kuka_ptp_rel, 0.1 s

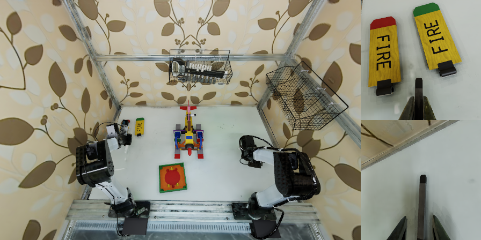R joints 0 90 34 -18 42 105, 263 -416 33, 21 -66 -72, -88 19 -43, 29. L joints 19 97 47 1 12 20, 404 401 63, 67 0 -74, -9 -99 -8, 9. Camera -124 31 871, 64 3 -77, 2 -100 -2

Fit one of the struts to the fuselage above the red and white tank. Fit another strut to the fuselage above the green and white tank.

R: PTP_REL {A1 -0.01, A2 1.60, A3 2.52, A4 -4.08, A5 0.12, A6 0.70}
R: GRIP(29.9)
L: PTP_REL {A1 -1.18, A2 0.48, A3 1.73, A4 -2.30, A5 0.51, A6 1.51}
L: GRIP(0.0)
